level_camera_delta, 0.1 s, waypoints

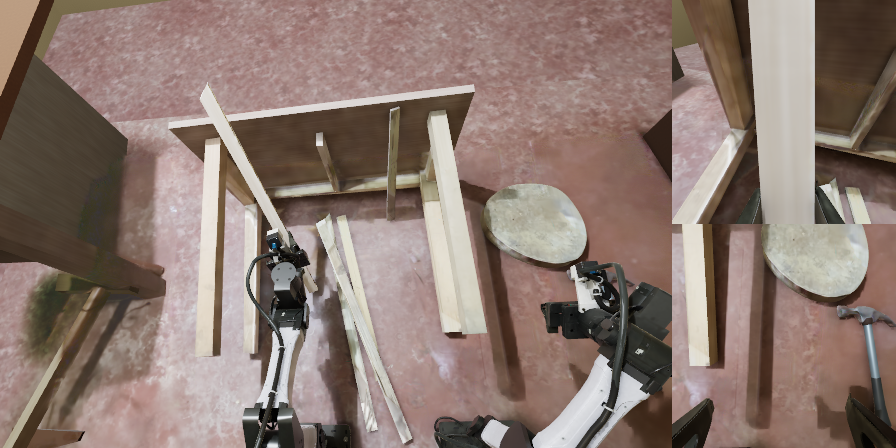R 384 838 143, 0 87 49, 100 -1 3, 92. L -265 892 356, -25 22 94, 96 -6 27, 31. Camera 1150, -13 91 40, 99 14 0

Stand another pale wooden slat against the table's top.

R500500500 L483498541510510504469
